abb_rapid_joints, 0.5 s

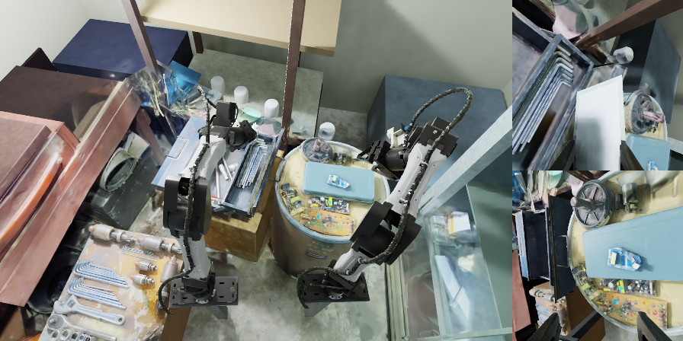R joints -38 91 96 -87 -37 -10, 294 -298 398, 46 42 -79, -28 -77 -57, 61. L joints -11 105 85 -29 22 -39, 467 40 316, 52 -48 -70, 14 -77 63, 35. Camera -184 31 1135, 53 0 -85, -3 -100 -1
T_ROB_R: MoveAbsJ [-37.8,91.5,96.0,-86.9,-37.4,-9.7], vmax, fine, tool0;
T_ROB_R: g_MoveTo 61.3;
T_ROB_L: MoveAbsJ [-11.5,105.2,85.4,-29.5,21.7,-39.0], vmax, fine, tool0;
T_ROB_L: g_MoveTo 34.9;

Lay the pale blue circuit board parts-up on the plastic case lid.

T_ROB_R: MoveAbsJ [-30.8,105.1,97.5,-85.0,-64.4,24.2], vmax, fine, tool0;
T_ROB_R: g_MoveTo 60.0;
T_ROB_L: MoveAbsJ [-19.7,108.9,78.2,5.2,60.4,-89.5], vmax, fine, tool0;
T_ROB_L: g_MoveTo 29.8;
